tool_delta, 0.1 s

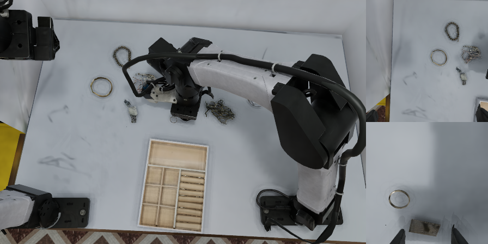R 31 680 262, 2 100 -2, 19 1 98, 42. L -255 396 271, 0 90 44, 100 0 0, 92. Camera 702, 3 95 32, 100 -3 0

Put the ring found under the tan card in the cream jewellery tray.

R520482492499501472501 L500500500
